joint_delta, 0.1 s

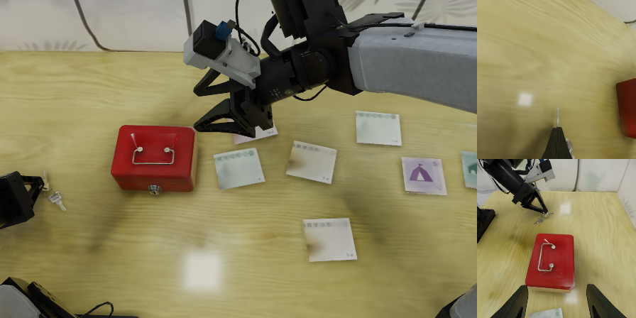R joints 31 102 65 -15 -52 -44, 290 75 145, -7 87 -48, 100 7 -1, 59. L joints 52 75 18 -10 45 26, 223 341 28, 73 -22 -65, 9 -90 42, 1. Camera -45 11 604, 48 2 -88, 3 -100 -1

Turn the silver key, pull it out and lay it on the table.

R500500500500500500501 L500500500500500500519
